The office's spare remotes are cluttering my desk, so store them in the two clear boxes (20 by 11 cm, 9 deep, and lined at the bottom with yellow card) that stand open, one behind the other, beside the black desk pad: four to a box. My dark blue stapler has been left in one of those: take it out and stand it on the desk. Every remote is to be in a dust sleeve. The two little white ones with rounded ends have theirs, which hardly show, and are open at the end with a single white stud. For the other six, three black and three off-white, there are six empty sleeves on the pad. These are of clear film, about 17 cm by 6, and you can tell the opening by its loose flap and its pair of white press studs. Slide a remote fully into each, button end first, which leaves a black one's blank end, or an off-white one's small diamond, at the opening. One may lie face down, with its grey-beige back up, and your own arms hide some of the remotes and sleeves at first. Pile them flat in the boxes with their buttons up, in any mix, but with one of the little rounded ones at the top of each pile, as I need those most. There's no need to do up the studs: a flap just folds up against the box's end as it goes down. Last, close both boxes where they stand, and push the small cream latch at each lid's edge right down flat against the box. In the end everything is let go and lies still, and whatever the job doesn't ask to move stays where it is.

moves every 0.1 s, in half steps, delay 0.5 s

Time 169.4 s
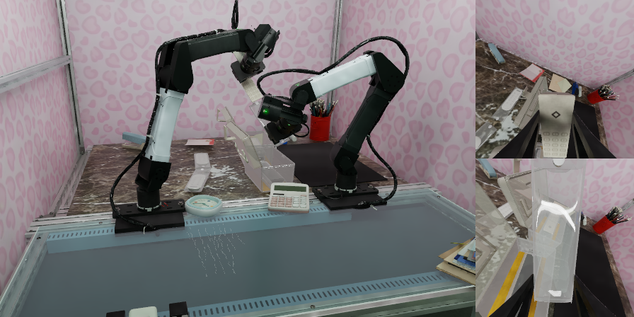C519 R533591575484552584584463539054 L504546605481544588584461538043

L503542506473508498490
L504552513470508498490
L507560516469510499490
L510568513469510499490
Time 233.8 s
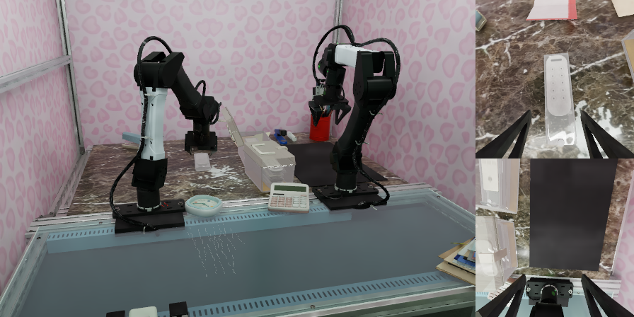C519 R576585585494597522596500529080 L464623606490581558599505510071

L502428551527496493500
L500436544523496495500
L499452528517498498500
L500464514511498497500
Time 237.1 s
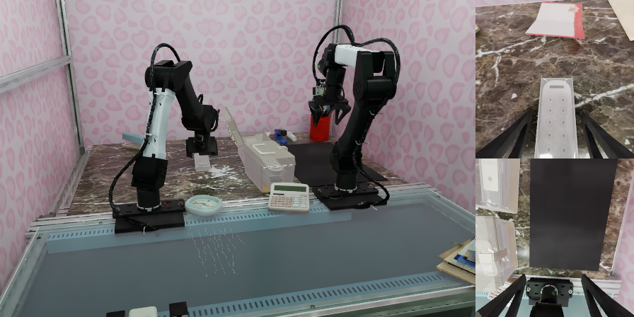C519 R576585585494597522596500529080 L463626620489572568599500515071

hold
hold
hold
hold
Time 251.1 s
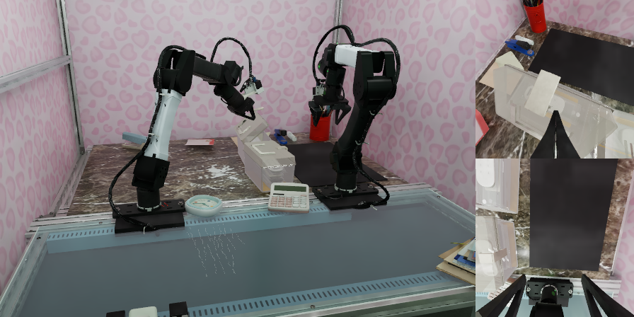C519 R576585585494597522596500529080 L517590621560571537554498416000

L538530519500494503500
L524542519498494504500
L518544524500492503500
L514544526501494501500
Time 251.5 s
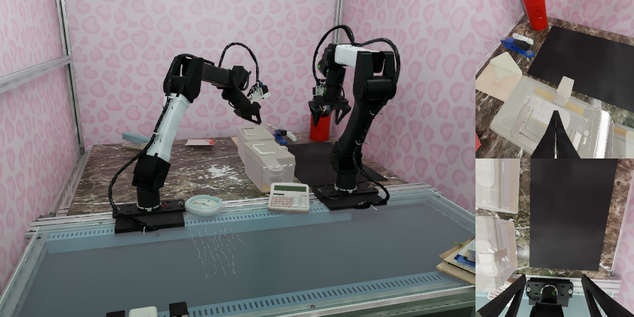C519 R576585585494597522596500529080 L523594626559572537555498417000

L512544524503494500500
L510544519501494501500
L507550513498494504500
L504550510497494506500
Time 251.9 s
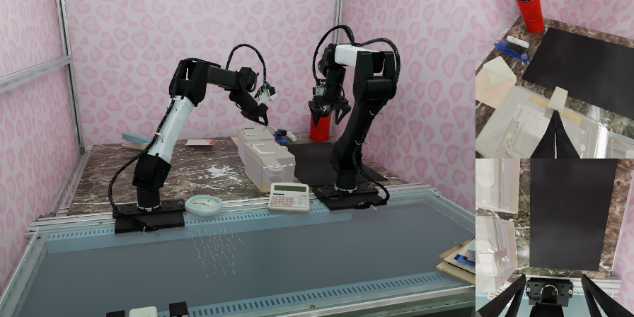C519 R576585585494597522596500529080 L528597626559573536555498416000

L501548510497494506500
L501546510496494504500
L500544511496494504500
L500542511496494504500
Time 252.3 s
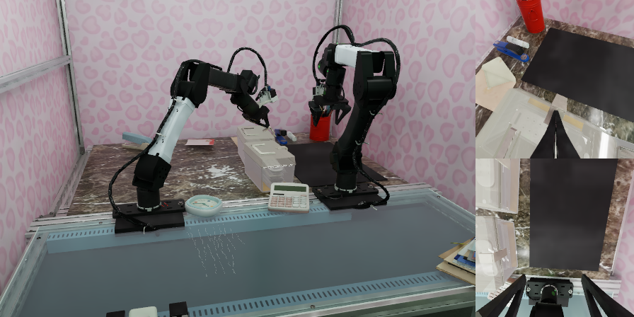C519 R576585585494597522596500529080 L529598627559571538555499416000

L500542511497496506500
L491528505493496507500
L480514497490496510500
L475486494489496508540
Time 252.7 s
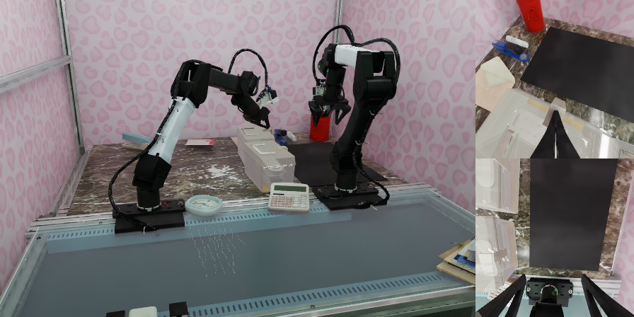C519 R576585585494597522596500529080 L529599627559571538555499416000

L469458491491498508540
L452434488494500506540
L439412489499502501540
L417400486500502500533
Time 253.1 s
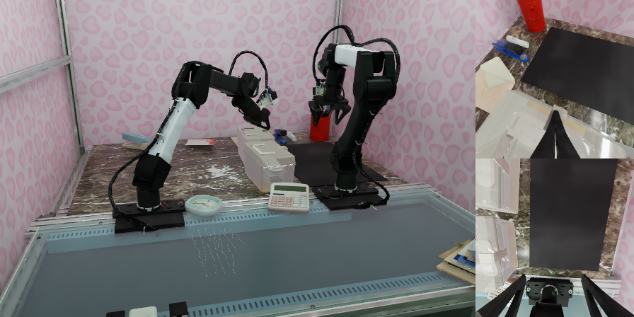C519 R576585585494597522596500529080 L530600629559571538556499417000

L406374482503502497514
L423358486511502492500
L441364487516502490500
L471398487511504492500
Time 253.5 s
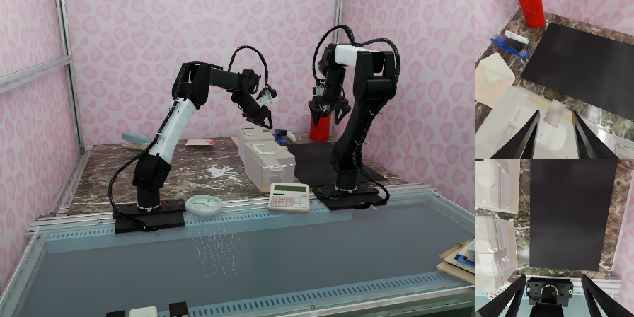C519 R576585585494597522596500529080 L526599627555576534556497417066

L486430486509506495500
L496448484506508494500
L497450486506506494500
L499450487506506494500
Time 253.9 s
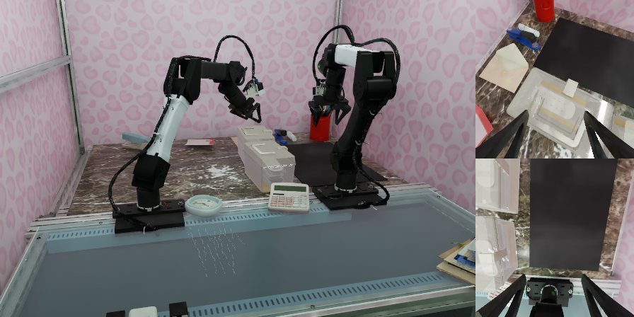C519 R576585585494597522596500529080 L512587628554576537560497420079

L497450489506506494500
L497450491507504496500
L500452494509502495500
L502466496507502496500
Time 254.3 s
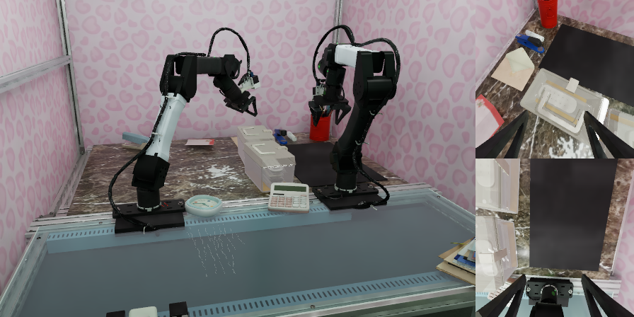C519 R576585585494597522596500529080 L511585628554575537559497419079

L500486500
L500504503
L501514504
L501514504
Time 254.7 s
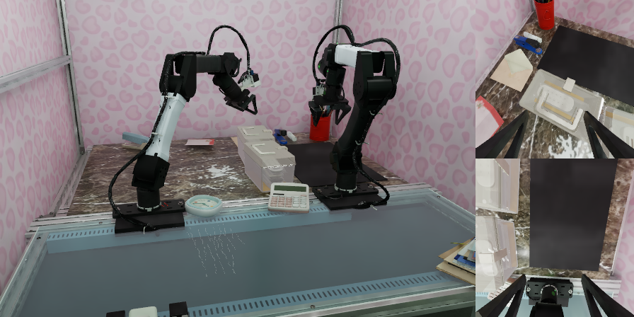C519 R576585585494597522596500529080 L511580626556574537557498418079

L501514504
L500514503
L500514503
L500514503
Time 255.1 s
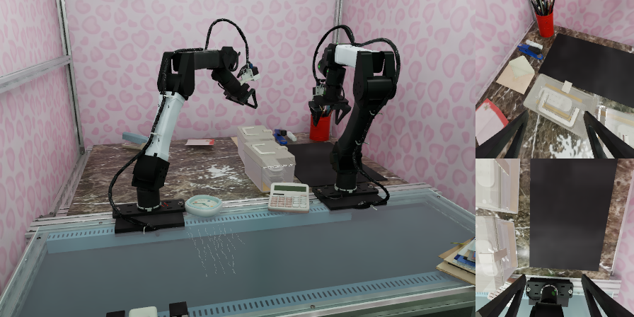C519 R576585585494597522596500529080 L511577626558572539557499418079

L500512503
L500512503
L500512503
L500512503
L500512503
L500512503
L500510500
L500506500
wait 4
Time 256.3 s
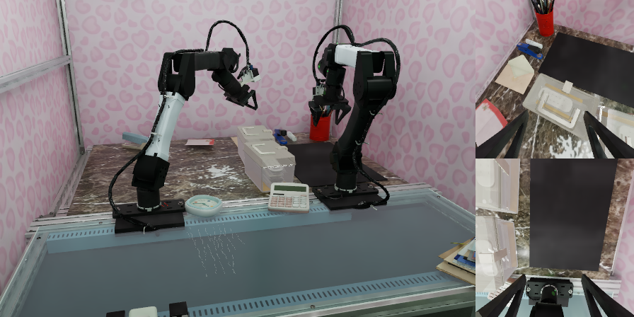C519 R576585585494597522596500529080 L511578626557573538557499418079

done
